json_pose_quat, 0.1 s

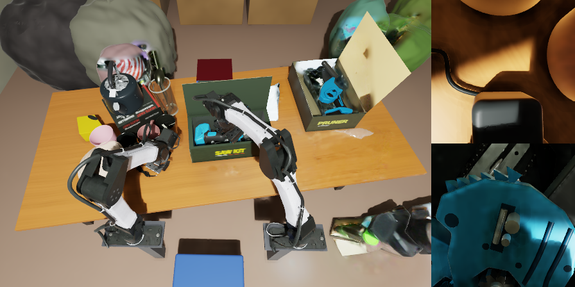R 392 -56 105, 22 -16 -96, -71 -70 -4, 66. L 300 257 18, 31 32 -90, 89 -42 16, 41. Camera -190 -26 978, 52 3 -85, 2 -100 -2
{"right": {"position": [0.392, -0.056, 0.105], "rotation": [0.031, 0.913, -0.384, 0.133], "gripper": 0.066}, "left": {"position": [0.300, 0.257, 0.018], "rotation": [0.048, -0.813, -0.535, -0.223], "gripper": 0.041}}

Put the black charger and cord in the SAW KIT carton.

{"right": {"position": [0.385, -0.055, 0.092], "rotation": [0.041, 0.917, -0.379, 0.119], "gripper": 0.025}, "left": {"position": [0.297, 0.259, 0.013], "rotation": [0.050, -0.813, -0.539, -0.213], "gripper": 0.000}}
